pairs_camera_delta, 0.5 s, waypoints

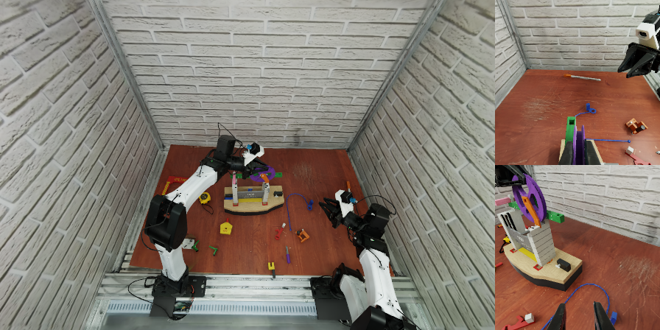R 305 149 788, -62 -46 63, 77 -49 40, 25. L 70 9 801, 96 13 24, 5 79 -61, 10. Camera 915, 2 -62 -79

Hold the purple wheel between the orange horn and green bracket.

R: position x=+0 y=+0 z=+0 rotation rx=+0.1 ry=+0.0 rz=+0.0 grip=-1 | L: position x=+0 y=-3 z=-2 rotation rx=-0.2 ry=-0.1 rz=+0.3 grip=-10
